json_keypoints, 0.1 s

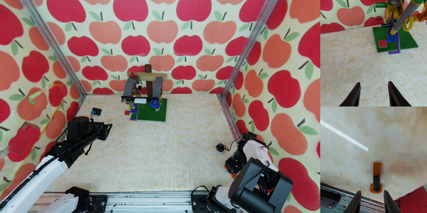R 143 -432 48, -14 -5 -99, 55 -84 -3, 36. L 315 226 207, 81 -20 -55, -24 -97 0, 44. Camera -59 -56 798, 65 0 -76, 0 -100 0
{"right": {"points": [159.6, -426.0, 166.1, 127.4, -409.0, 48.4, 157.9, -455.8, 46.6]}, "left": {"points": [217.6, 249.1, 273.2, 307.3, 194.4, 206.9, 322.6, 256.6, 207.2]}}

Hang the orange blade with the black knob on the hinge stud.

{"right": {"points": [161.9, -427.0, 155.9, 132.8, -410.5, 37.2, 163.6, -458.6, 36.7]}, "left": {"points": [217.7, 249.0, 273.2, 307.3, 194.3, 206.9, 322.6, 256.6, 207.1]}}
